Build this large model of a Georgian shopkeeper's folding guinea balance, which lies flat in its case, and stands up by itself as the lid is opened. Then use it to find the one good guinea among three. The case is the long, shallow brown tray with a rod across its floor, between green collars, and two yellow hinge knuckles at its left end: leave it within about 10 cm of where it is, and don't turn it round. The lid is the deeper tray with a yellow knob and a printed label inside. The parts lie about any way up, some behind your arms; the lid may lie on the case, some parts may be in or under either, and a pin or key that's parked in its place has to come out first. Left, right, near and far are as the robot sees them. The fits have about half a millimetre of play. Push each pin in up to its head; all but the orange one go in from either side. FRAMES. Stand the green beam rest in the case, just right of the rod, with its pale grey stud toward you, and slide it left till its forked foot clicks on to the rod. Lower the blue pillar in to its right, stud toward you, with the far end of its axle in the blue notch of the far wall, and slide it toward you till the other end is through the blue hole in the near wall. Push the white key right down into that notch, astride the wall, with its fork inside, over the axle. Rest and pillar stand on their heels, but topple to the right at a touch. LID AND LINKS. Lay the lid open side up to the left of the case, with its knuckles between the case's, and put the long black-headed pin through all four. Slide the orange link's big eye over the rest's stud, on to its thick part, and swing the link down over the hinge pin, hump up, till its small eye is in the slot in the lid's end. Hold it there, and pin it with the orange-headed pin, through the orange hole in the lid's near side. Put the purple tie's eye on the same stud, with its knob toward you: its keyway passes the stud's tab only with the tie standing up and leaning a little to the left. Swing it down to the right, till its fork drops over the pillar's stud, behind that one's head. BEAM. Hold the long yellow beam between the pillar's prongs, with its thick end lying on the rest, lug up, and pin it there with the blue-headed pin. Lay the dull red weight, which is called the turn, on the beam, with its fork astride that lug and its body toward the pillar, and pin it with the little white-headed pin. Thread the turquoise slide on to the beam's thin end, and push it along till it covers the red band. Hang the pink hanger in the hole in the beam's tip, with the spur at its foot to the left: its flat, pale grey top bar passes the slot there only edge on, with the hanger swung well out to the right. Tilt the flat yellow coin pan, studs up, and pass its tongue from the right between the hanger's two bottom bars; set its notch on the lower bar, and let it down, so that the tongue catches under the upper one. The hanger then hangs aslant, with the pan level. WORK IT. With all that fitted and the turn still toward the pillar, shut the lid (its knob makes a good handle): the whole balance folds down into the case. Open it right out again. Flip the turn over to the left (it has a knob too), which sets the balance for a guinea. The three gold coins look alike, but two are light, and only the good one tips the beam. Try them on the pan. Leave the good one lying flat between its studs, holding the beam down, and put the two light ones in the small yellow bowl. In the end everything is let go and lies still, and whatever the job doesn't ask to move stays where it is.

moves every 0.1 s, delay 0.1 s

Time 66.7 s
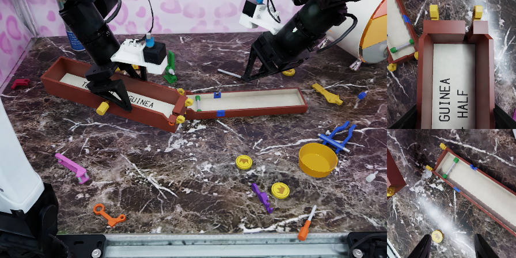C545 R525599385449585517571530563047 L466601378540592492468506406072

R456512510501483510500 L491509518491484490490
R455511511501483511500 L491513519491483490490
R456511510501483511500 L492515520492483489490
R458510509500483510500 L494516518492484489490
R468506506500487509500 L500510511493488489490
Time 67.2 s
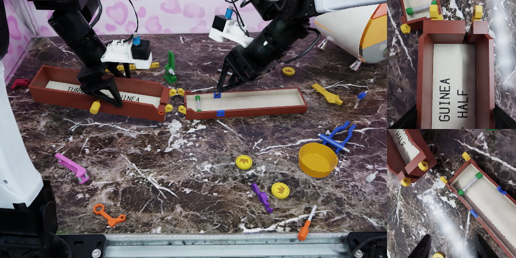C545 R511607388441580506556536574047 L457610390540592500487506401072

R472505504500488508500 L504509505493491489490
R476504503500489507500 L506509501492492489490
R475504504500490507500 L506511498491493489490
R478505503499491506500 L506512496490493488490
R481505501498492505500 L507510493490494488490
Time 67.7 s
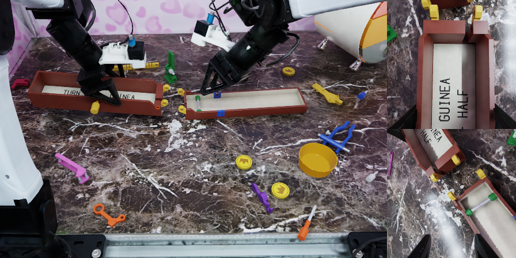C545 R503611390436577500547539579047 L454615396540591506496509400072

R484503501499493505500 L509508490490495488490
R485503500499493505500 L510507488490496488490
R486503499498493504500 L511507487490496488490
R486503500498493504500 L510508487489496488490
R486503500498494504500 L510508486489496488490
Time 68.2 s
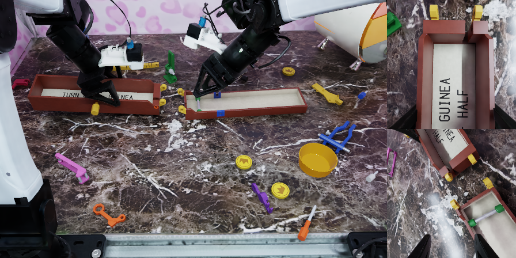C545 R499612391435576497542539582047 L452618399540591509500510401072

R490503498498495503500 L511506485489497488490
R493503497498496503500 L513502483489498488490
R494501498498496503500 L514501482489498488490
R494501498498496503500 L514500482489498488490
R494501498498497503500 L514500482489499488490
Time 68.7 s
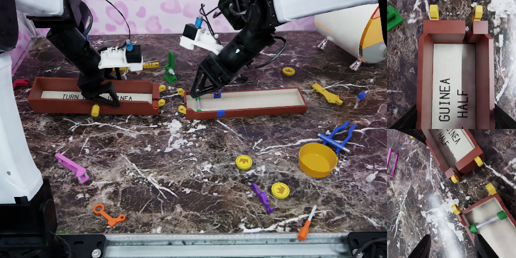C545 R498612391434575496540540583047 L452619400541591510502510401072

R494502499498497502500 L513500482490499489490
R496502499498498502500 L512499484491500490490
R497501499 L510496487494500492490
R499500498 L508496492496500494490
L506497496498500496490
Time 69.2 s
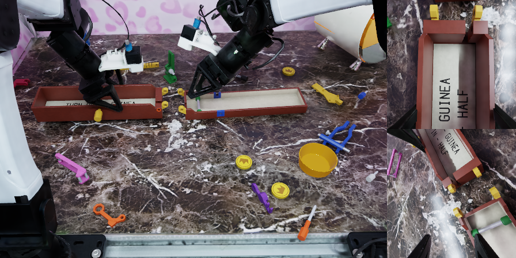C545 R496613391432573493537542583047 L454619396547588503503501400072

L503498498
hold
hold
hold
hold
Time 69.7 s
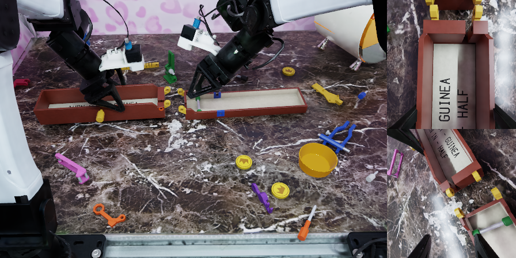C545 R496613391432573493537542583047 L455619395550587501503500400072

L502502501
L505504501500500501490
L505504502
L507505503500500501490
L507506504
L507506504500501502490
L508507504500500502490
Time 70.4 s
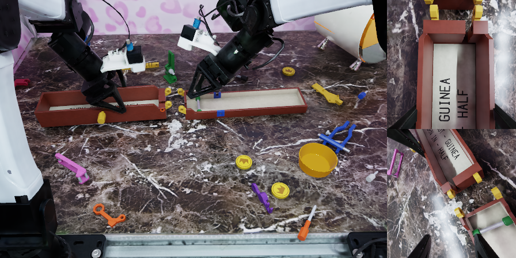C545 R496613391432573493537542583047 L456620395550587500505498400072

L508507504
L506505505
L504504505
L502504504
L501504504
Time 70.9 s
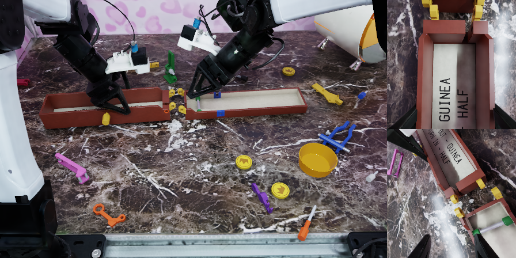C545 R496613391432573493537542583047 L458621395550587500505497400072

L501504504
L501503504
L501503503
L500502503
L499501502
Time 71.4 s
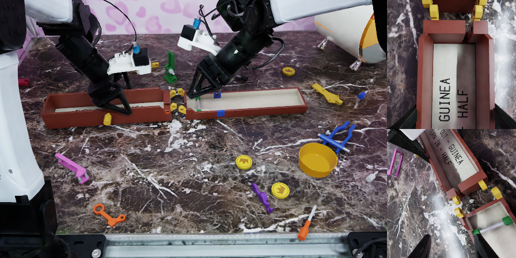C545 R496613391432573493537542583047 L458622395549587500505498400072

L498500501
hold
hold
hold
hold
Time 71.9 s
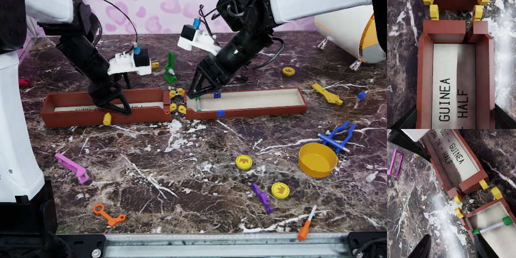C545 R496613391432573493537542583047 L458622396548588501505498400072

L499500500499500499490
L498501501
L501501500
L505499500
L505500500
L505500501
L505500501
L506500501
L506500501
